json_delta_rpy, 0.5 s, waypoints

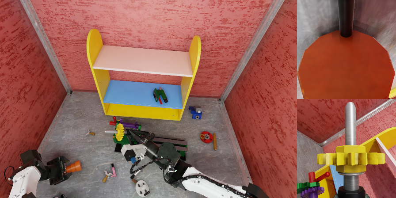R 256 37 300, 59 81 5, 40 -35 85, 27. L 178 354 52, 42 -26 -87, 85 44 28, 63. Camera -60 -33 882, 66 0 -75, 4 -100 3

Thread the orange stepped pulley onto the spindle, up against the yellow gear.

{"right": {"position": {"x": 0.4, "y": 0.0, "z": -0.6}, "rotation": {"roll": 0.1, "pitch": -0.1, "yaw": -0.1}, "grip": 0.00}, "left": {"position": {"x": 6.4, "y": -12.7, "z": -15.5}, "rotation": {"roll": -0.4, "pitch": -1.8, "yaw": -1.3}}}
